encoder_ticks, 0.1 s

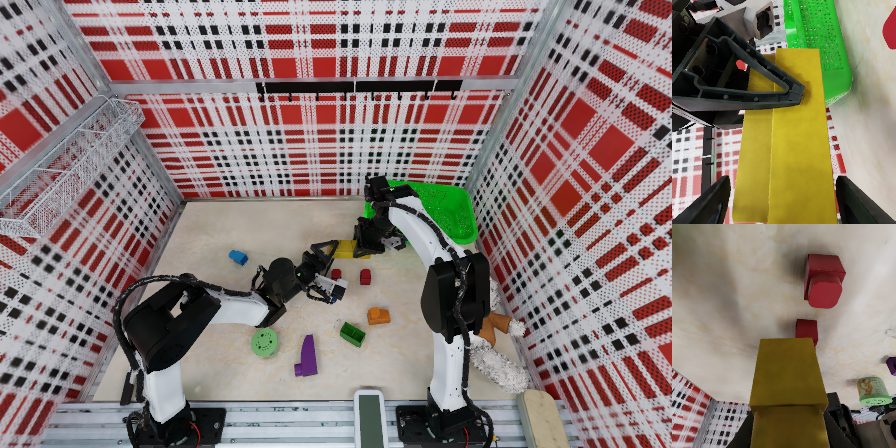R joints 16 118 108 -70 -22 105, 403 -126 142, 6 41 -91, -100 -4 -8, 30. L joints -42 113 50 61 3 101, 390 -57 151, 70 -71 -5, 9 16 -98, 72. Camera -52 -69 805, 64 0 -77, -1 -100 -1
2231,3389,3280,1250,1802,3238,30,1575,3334,2617,2743,2088,3193,72

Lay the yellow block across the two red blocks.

2231,3389,3280,1249,1802,3238,0,1576,3311,2582,2754,2088,3193,73
